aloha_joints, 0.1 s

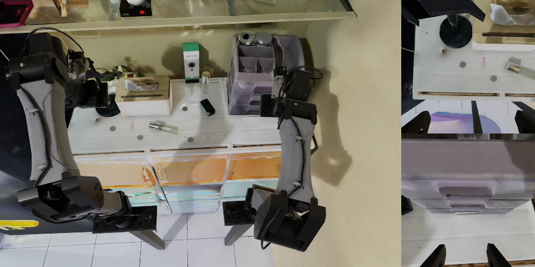R joints -18 59 60 -46 -10 -11, 293 -281 179, 70 -4 -71, -6 -100 -1, 46. L joints 14 77 99 -85 7 10, 273 269 250, 45 -1 -89, 3 -100 3, 92. Camera -178 -23 779, 52 -3 -85, -6 -100 0
[0.236, 1.348, 1.726, -1.488, 0.125, 0.177, 1.00, -0.315, 1.033, 1.041, -0.809, -0.169, -0.184, 0.50]

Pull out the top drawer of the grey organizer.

[0.236, 1.348, 1.726, -1.488, 0.125, 0.177, 1.00, -0.339, 0.946, 0.780, -0.334, -0.230, -0.138, 0.50]
